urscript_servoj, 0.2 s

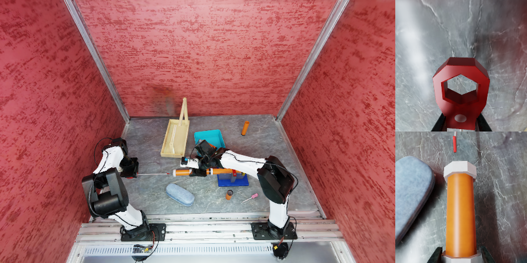R joints 46 111 79 -27 -27 -38, 269 85 83, -1 63 -78, 100 2 1, 36. L joints 21 93 65 -63 5 -70, 263 388 75, 1 -9 -100, 100 0 1, 26. Camera -116 51 888, 64 0 -77, -1 -100 0
servoj([0.8047, 1.9457, 1.3733, -0.4744, -0.4635, -0.6552]) # right
rq_move(157) # right
servoj([0.3662, 1.6227, 1.1369, -1.1033, 0.0879, -1.2161]) # left
rq_move(184) # left

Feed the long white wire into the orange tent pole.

rq_move(255) # right
servoj([0.3399, 1.6537, 1.1461, -1.1123, 0.0847, -1.2518]) # left
rq_move(255) # left
